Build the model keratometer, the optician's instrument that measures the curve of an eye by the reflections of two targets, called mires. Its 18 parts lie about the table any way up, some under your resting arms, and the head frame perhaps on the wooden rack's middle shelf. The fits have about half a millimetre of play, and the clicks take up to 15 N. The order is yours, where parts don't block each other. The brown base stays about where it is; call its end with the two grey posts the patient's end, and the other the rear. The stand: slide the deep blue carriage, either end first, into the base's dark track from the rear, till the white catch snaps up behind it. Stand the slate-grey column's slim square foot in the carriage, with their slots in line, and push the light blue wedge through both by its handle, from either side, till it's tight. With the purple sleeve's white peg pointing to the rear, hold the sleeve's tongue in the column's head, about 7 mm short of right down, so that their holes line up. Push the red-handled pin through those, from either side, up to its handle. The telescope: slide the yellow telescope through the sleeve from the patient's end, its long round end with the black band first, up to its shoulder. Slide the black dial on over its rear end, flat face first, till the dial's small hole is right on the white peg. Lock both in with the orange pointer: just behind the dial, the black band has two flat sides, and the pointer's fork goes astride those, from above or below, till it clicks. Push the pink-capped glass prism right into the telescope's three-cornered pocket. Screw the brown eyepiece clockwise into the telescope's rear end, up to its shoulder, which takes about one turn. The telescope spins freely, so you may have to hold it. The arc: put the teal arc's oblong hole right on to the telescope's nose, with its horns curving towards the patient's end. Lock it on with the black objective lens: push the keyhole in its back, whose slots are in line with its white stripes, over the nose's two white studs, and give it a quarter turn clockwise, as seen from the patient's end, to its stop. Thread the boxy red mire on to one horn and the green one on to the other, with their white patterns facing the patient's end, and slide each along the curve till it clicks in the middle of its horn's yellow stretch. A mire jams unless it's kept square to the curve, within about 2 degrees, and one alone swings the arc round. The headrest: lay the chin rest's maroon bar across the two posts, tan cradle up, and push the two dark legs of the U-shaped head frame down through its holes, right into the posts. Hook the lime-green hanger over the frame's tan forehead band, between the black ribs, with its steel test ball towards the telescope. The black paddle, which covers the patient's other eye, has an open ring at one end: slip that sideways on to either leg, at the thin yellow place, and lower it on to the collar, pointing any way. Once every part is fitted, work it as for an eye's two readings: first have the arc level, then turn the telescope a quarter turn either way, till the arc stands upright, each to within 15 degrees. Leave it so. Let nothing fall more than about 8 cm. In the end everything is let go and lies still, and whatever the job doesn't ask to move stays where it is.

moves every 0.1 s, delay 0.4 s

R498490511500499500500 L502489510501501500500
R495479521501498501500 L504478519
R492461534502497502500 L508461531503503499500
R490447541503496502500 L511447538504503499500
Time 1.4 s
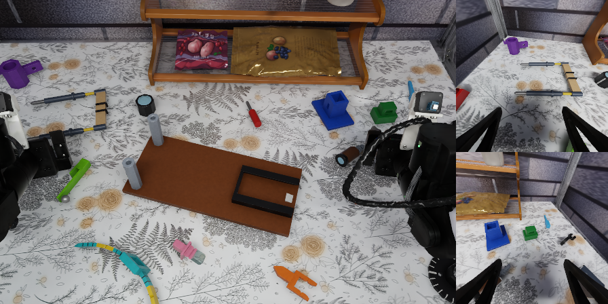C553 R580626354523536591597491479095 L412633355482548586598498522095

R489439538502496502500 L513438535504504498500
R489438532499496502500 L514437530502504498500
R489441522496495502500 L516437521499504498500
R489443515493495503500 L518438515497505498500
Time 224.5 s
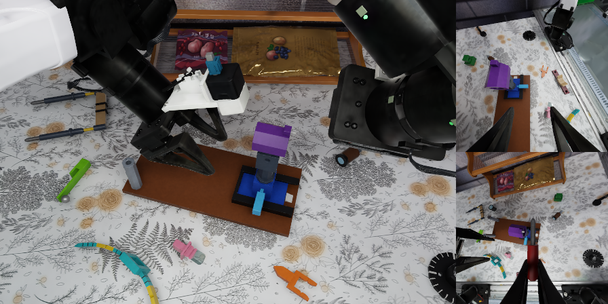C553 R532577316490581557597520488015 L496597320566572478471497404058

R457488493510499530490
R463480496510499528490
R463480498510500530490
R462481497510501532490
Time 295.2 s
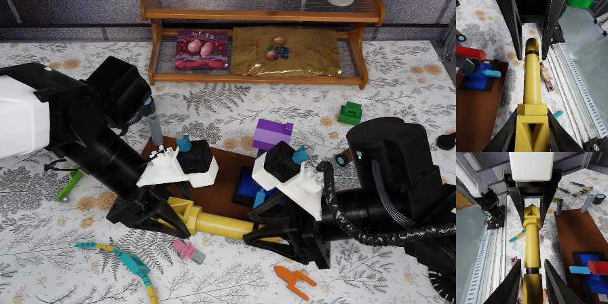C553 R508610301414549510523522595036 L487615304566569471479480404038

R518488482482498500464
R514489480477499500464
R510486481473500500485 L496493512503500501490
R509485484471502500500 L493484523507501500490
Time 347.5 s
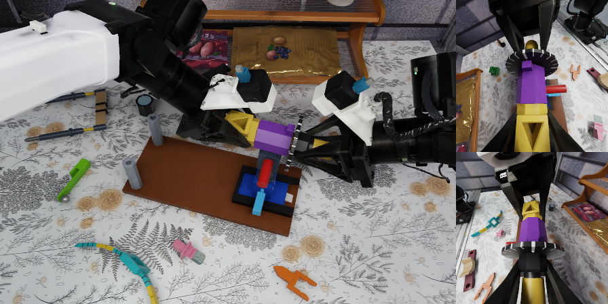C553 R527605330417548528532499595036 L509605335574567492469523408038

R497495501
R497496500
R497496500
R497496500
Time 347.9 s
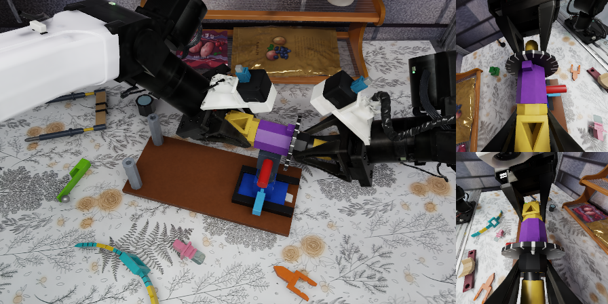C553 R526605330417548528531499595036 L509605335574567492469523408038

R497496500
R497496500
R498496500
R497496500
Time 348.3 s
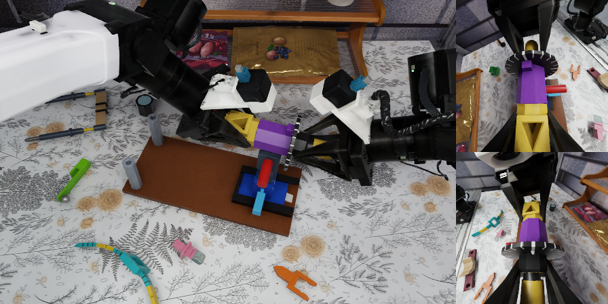C553 R526605330417548527531499595036 L509605336574567492469523408038

R498496500
R498496500
R497496500
R497496500
R498496500
R498496500
R499498500501500501490 L501500500500499500514
R500501500500500500490 L501500500500499500512
R501501500500501499514 L499502501501499501509
R502501501500501499512 L496504502500498502500
R502501501500501500511 L496503502500498502500
R509511502497505496500 L490507507500495505500
R510516502496506495500 L486509510500494506500
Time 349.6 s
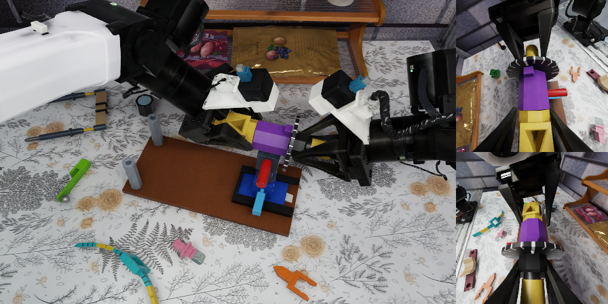C553 R526604329416548527530499595036 L510604335575565491469523408049

R511516502496506495500 L486509509500495506500
R510516502496506495500 L487507508501495506500
R510516501496506495500 L490504506501496505500
R509515500496505495500 L493502503501498504500
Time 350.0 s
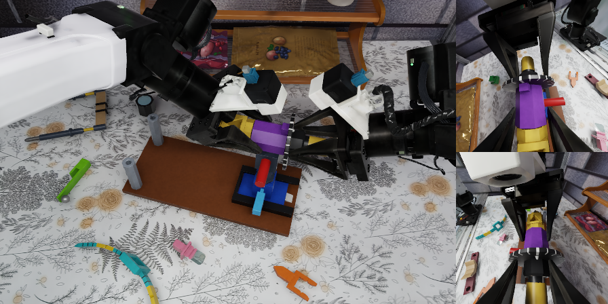C553 R524601329413543524526497597047 L513603333577563488466524409049

R509513500496505495500 L495499501
R508509500497504496500 L496496501
R508506499497503497500 L497494501
R507503499498502498500 L497493501
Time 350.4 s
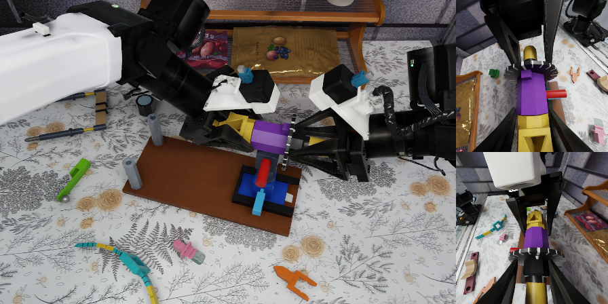C553 R524601329414544525526497596047 L510605335575566491469522408049

R507503499498502498500 L497492501
R506501499 L497491502503501499500
R505500498 L498490501503501498500
R505499498 L498489501503501498500
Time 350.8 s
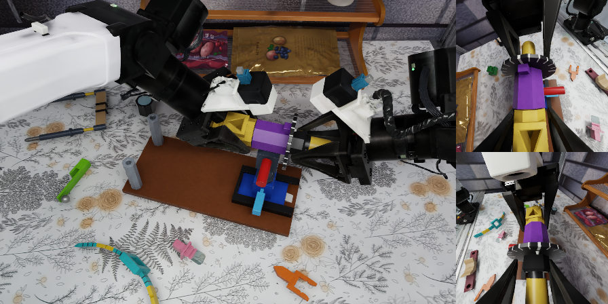C553 R526603329415546526528498596047 L509606335573567491470520407049

R505499499 L498488501503501498500
R506499499 L498487500503502498500
R505498499 L498486500503502498500
R505497498 L498485500504502498500
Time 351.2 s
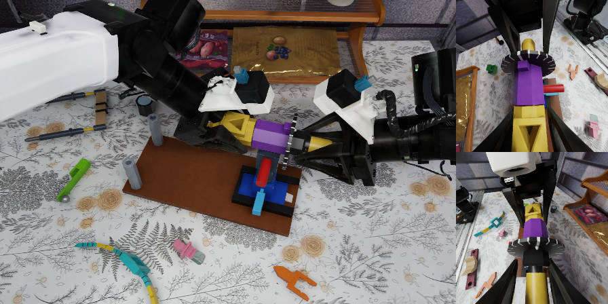C553 R527603329416547526529499596047 L508606335573568491470520407049

R504496498 L498483501504502497500
R505495498 L498482501504502497500
R505494498 L498481501504502497500
R505493498 L499479501504502497500
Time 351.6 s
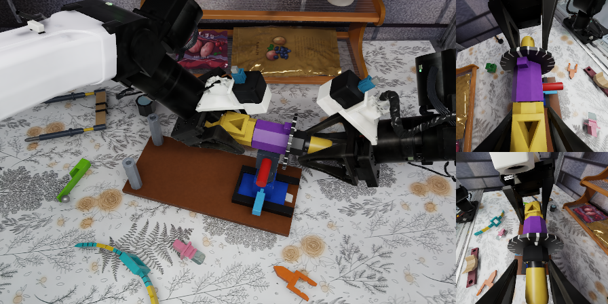C553 R528604329416547527530499595047 L507607335572568490470519406049

R504492498 L499478500505502496500
R504491498 L499477501505502496500
R504489499 L499478500505502496500
R504489499 L499479500504502496500
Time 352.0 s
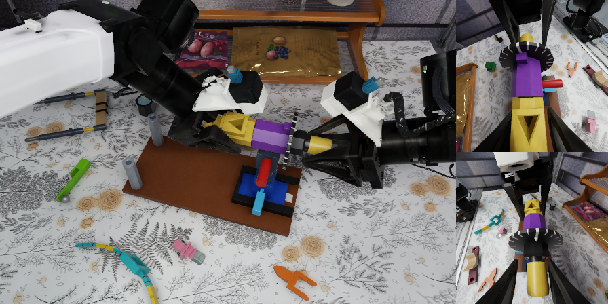C553 R530604328417548527530499595047 L505607335572569490470518406049

R504489499 L499479500504502496500
R504489498 L499478501504502496500
R504489498 L499476501504502496500
R504488498 L499475500504502496500
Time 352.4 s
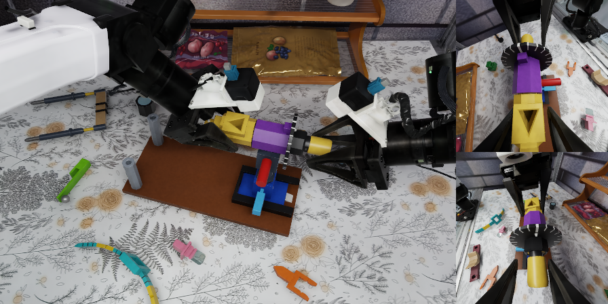C553 R531604328417549527531499595047 L504606335572569491470519406049

R505489497 L499476500504503496500
R506489497 L498476500504503496500
R506488497 L497476500504503495500
R504489497 L499478499504502495500
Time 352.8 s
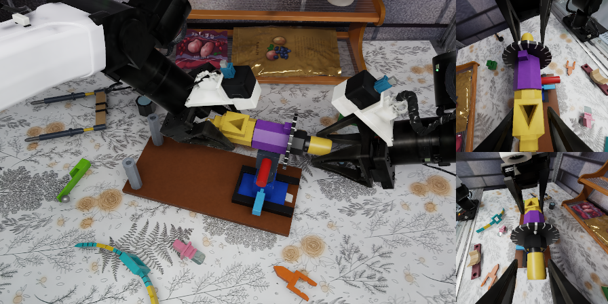C553 R532603327417549527531499595047 L503605336572569491471518406049

R501490497 L501479498504503495500
R500492498 L503479497504503495500
R499492499 L504481498504503495500
R499492499 L504481498504503495500
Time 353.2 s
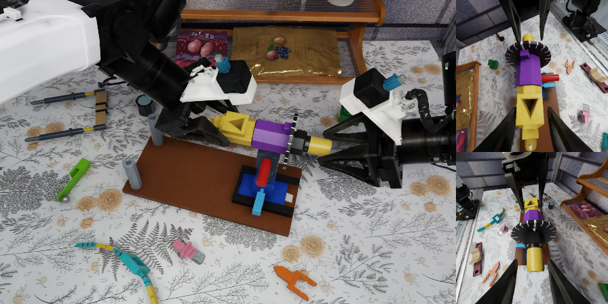C553 R534602327417549527531499595047 L502603336571570491470518406049

R499492500 L504481498504503495500
R500494500 L504482498503502496500
R500496500 L503487499502502497500
L502494499
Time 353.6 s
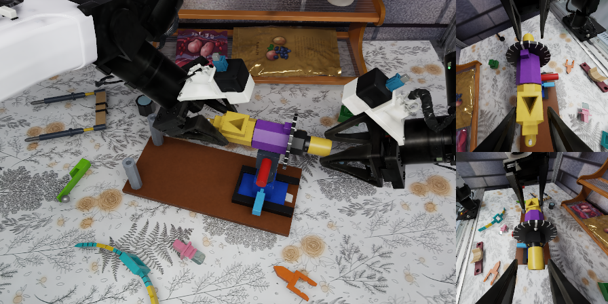C553 R535601327417549527530499595047 L501603336571570491470519406049

hold
L500503499
L500503500
L500503501
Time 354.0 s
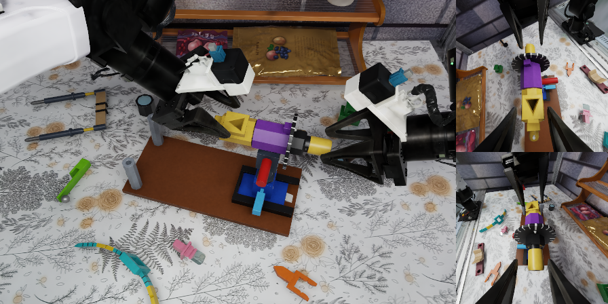C553 R535599327416548527530499595047 L502598336574567492470523408049

L501503501
L501503501
L501503501
L500503502
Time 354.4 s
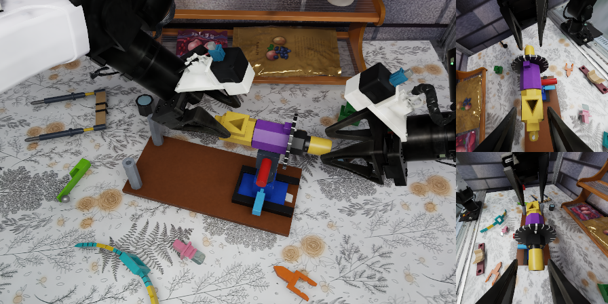C553 R535599326416548526530499595047 L502597336574567492469523408049

L500503502
L500503501
R502497499 L498501501
R504493499501500499500 L496498501
R504489497 L493496499
R503487496500499498500 L490494498500499500500
R499486492496499496500 L487492494501499500500
R497485490492499494500 L485488489
R493485485486500491500 L482485481503499499500
R490487480481500489500 L479484475503498499500
R490492473476502486500 L478488470504498499500
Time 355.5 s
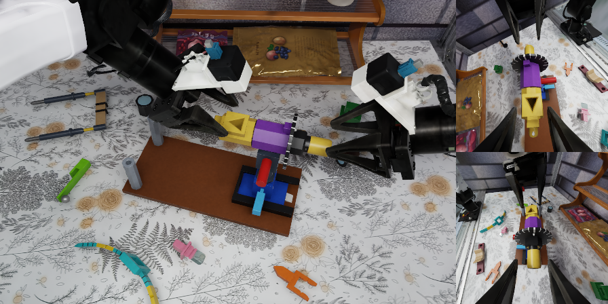C553 R536596327417548528530497595047 L501597336574567492469523408049

R492497469471504484500 L478490469504497499500
R496500464468507482500 L477496466505496499500
R498500462468508481500 L477499465507495499500
R503503461469509480500 L477505465508494498500
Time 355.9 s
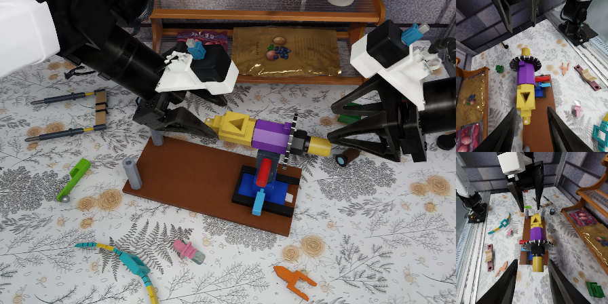C553 R533585325418552524527498596047 L497593332574567494470525408049

R506505461470509479500 L477509467508494498500
R508509469475508481500 L483510478507494499500
R507508475479509481500 L484514480507494499500
R505506480483509480500 L484518479508494499500
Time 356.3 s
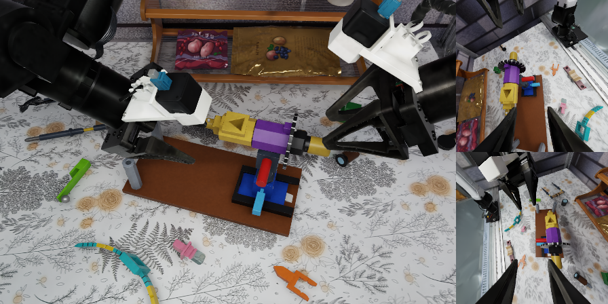C553 R528577314426566511528515595047 L489590318576565498472530409049

R503503484486508481500 L483521478507493500500
R496505494491510480500 L483522479507493499500
R490509503494512479500 L484525481508493498500
R487511509496513479500 L484529483507493498500
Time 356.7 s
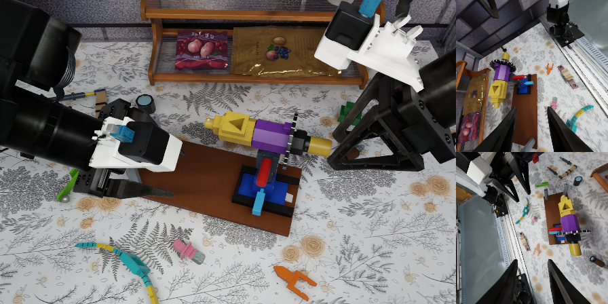C553 R528574306437577501535528589047 L483593308578562505476537410049

R486523513496514476500 L484531484507493498500
R486536513495514473500 L485531486508493497500
R492534510495512477500 L489525492506494498500
R495539507495510477500 L494515500504495499500
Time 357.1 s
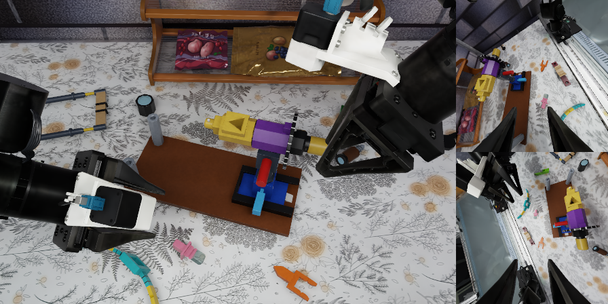C553 R524572302447585498541528587047 L478598299579560511480542411049

R498540505496508477500 L499505507503496500500
R499537503497506479500 L499505508502496501500
R501544499495504477500 L498506506501496501500
R505549497494504475500 L498507506501497501500
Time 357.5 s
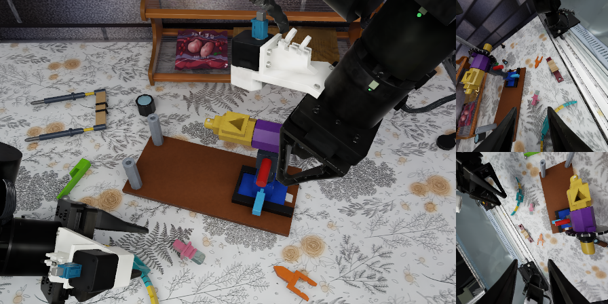C553 R517579304466594497553522582047 L473607291581556517485548414049

R507545497495503477500 L498507505501497501500
R509547494494501476500 L498506504501497501500
R512548493494500475500 L499504503
R513541493495500478500 L499501502
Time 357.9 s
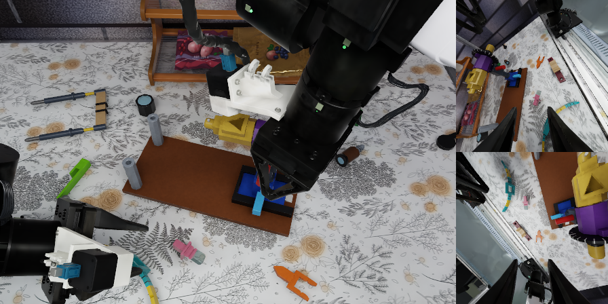C553 R514586304479598495558517580047 L473607292581556519486549414049

R515544491495499477500
R519545489495499476500
R518539491495498478500
R513543496497498482500
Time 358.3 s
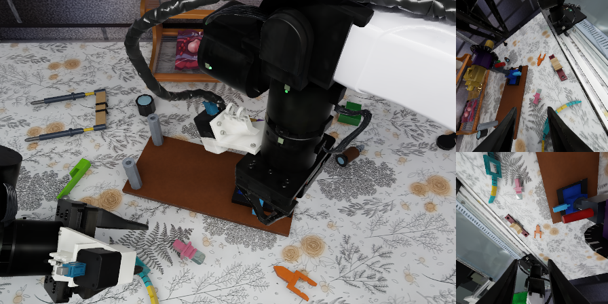C553 R514600302499599487560511579047 L473608293580556521488549414049

R508542500500498486500
R506543501501497488500
R504539502502497490500
R506534502502498492500
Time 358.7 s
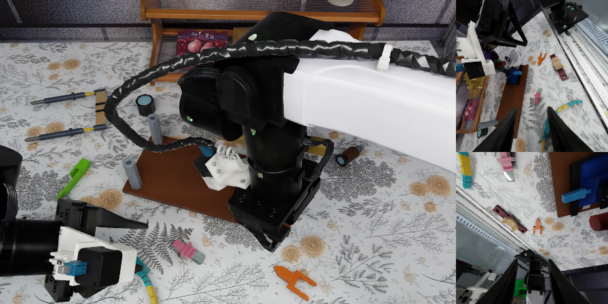C553 R517611298516597480560506580047 L473609293580557522488549414049

R509529500502499492500
R510525499502499492500
R510522499501499492500
R511521498501499492500
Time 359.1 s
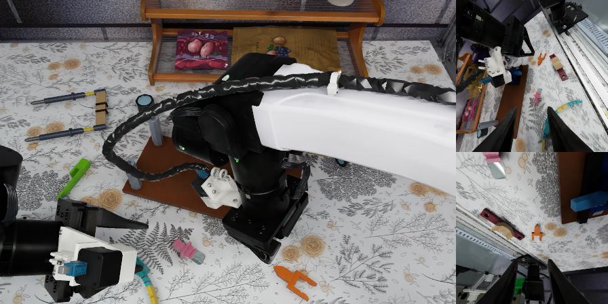C553 R516621298521596480559504581047 L473609293580557522488549414049

R512520498500499492500
R513520497500499492500
R512520497500499492500
R512517497500498491500
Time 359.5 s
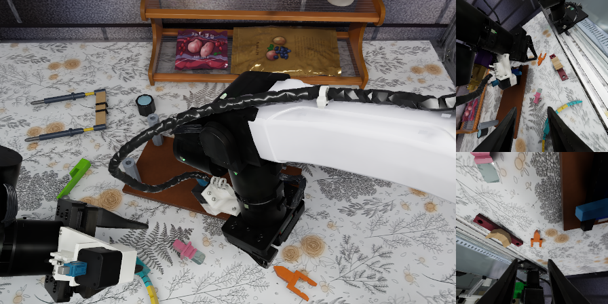C553 R516626298521596481559503581047 L473609293580556522488549414049

R512514497500499491500
R512512497500499491500
R513511497500499491500
R513510497500499491500
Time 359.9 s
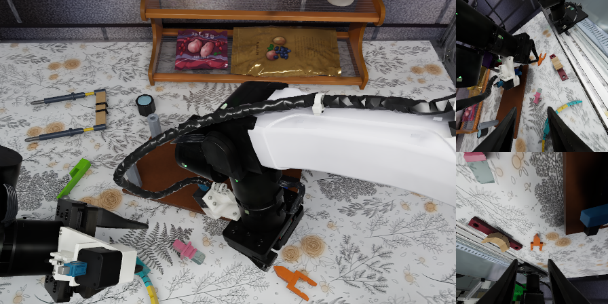C553 R516629298521596482559503581047 L473609293580556522488549414049

R513510496499499491500
R512509496499499492500
R509505498500499495500
R506501498500500497500
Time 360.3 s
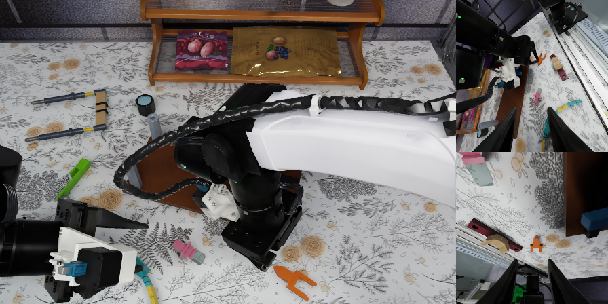C553 R516630299521596482558502581047 L473609293580556522488549414049

R503498499
R501498499
R501498499
R500498499
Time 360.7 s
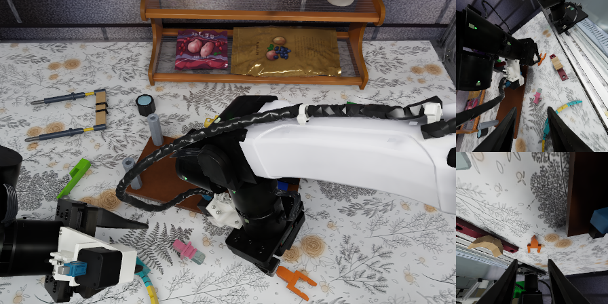C553 R519632298527595482558499582047 L473609293580556522488549414049

hold
hold
hold
hold
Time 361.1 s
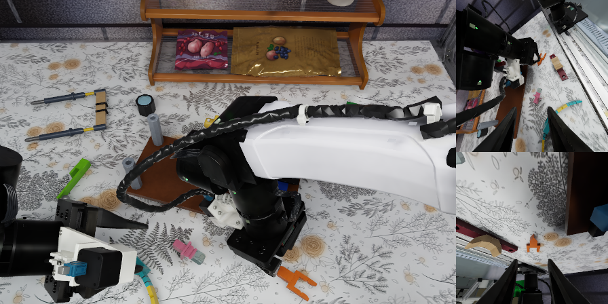C553 R520632298528594482558498582047 L473609293580557521488549414049

hold
R498499500
R498499500
R500509501500500502500
R502518501500501503500
R502518501
R502519500
R501518502500501503500
R502517502500501503500
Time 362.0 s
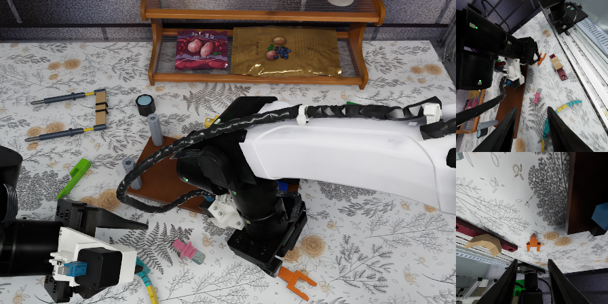C553 R520633297529594482558498582047 L473609293580557521488549414049

R502516501
R502515501
R502515500
R501512500499500502500
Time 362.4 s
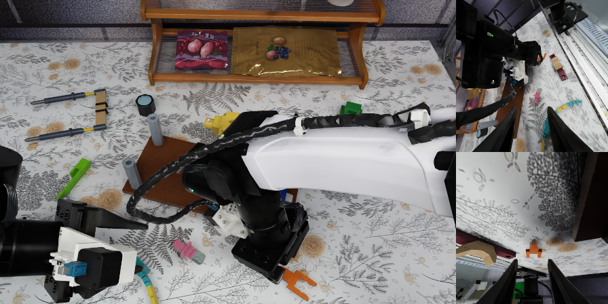C553 R521637296529594482558498582047 L473609293580557521488549414049

R502511500
R503511500
R505513498498500500500
R503510499
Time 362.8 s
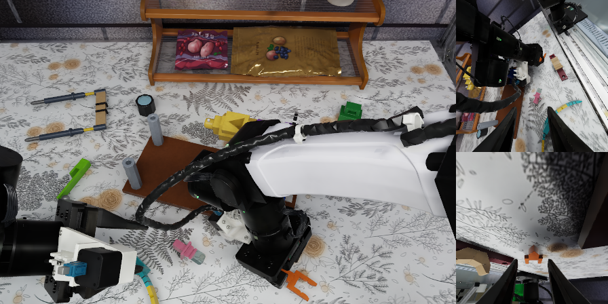C553 R523641296529594481558498581047 L473609293580557521488549414049

R501508500
R501508500
R502508500
R502508500
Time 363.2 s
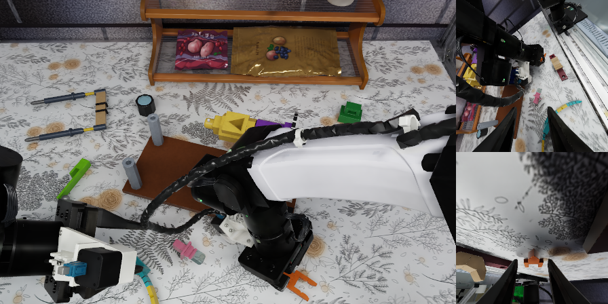C553 R524643295529594481559499581047 L473609293580557521488549414049

R502507500
R502506500
R500503500500499501460
R500502500500499501460
R499500500500499501471
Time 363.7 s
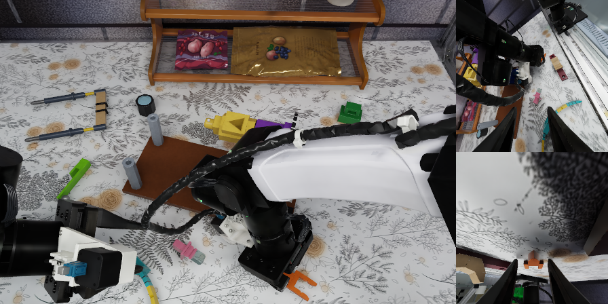C553 R524643295528594481559499581047 L473609293580557521488549414049

R499500500500500500471
R500500500500500500471
hold
hold
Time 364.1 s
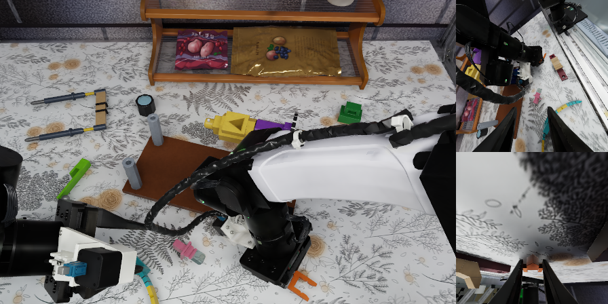C553 R524645295528594480558500581031 L473609293580557521488549414049

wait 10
R499500500500500500514
R500500500500500500510
R500500500500500500508
hold
hold
hold
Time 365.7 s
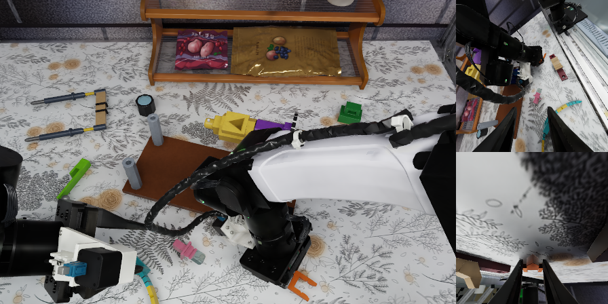C553 R524645295528594480558500581036 L473609293580557521488549414049

R501498499
R502497499
R499498501
R496498503
R496498503500500500500
R496499503
R497500502
R497500502
R497500502
R497500502
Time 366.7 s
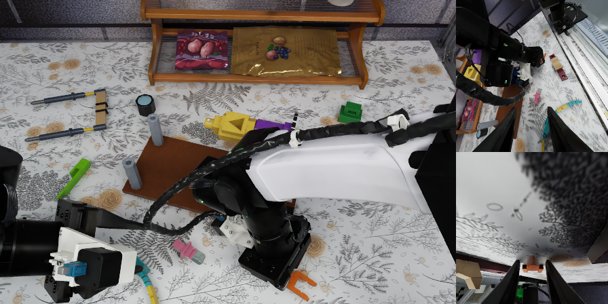C553 R524645296529594480558500581040 L473609293580557521488549414049

R497500502
R497500502
R497500502
R497500502501500501461
R497500502501500501461
R497500502501500501483
R498500501500500500486
R498500501500500500486
R499500500500500500486
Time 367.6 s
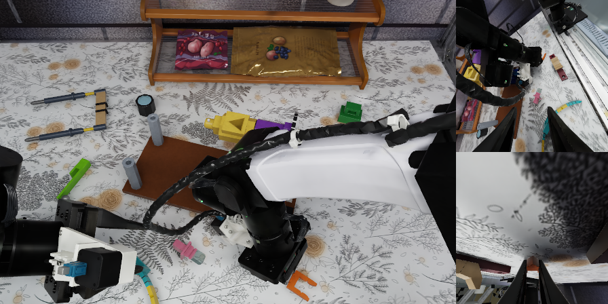C553 R524645296528594480558500581017 L473609293580557521488549414049

hold
hold
hold
hold
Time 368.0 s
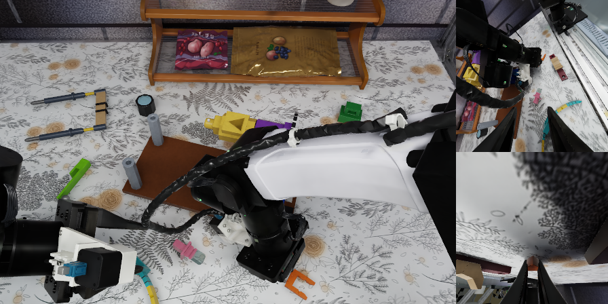C553 R523645296528594480558500581015 L473609293580557521488549414049

R501496500
R501492500
R501488500
R501484499
R502480498
R503477497
R504475497
R504473497
R504471497
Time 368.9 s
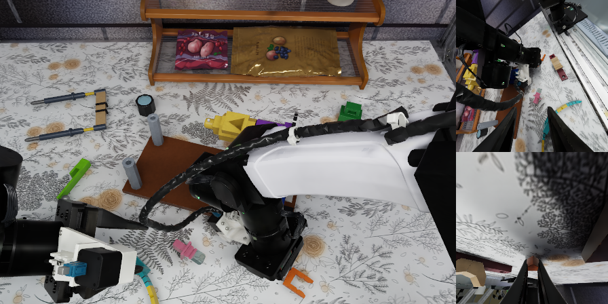C553 R522644297528594480558500581015 L473609293580557521488549414049

R504469496
R503467496499500502490
R503465495498500502490
R502460494497500504490
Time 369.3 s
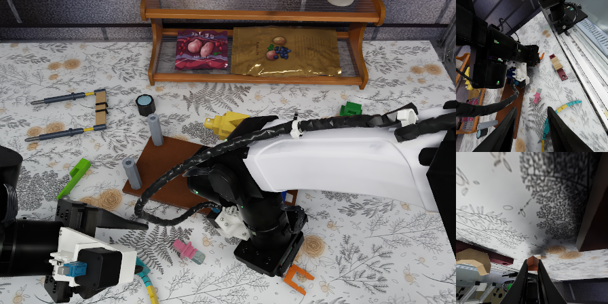C553 R522640297528594480558500581015 L473609293580557521488549414049

R502456493496499505490
R504451491495499507490
R505446490494499509490
R507440488494499512490
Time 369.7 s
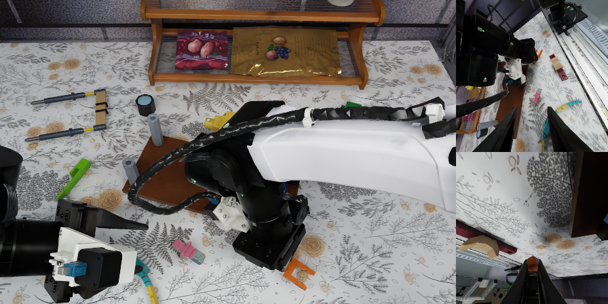C553 R521634297526594480558501581015 L473609293580557521488549414049

R508435487494499515490
R506438489496498518490
R503442492499498521490
R503447494501497523490
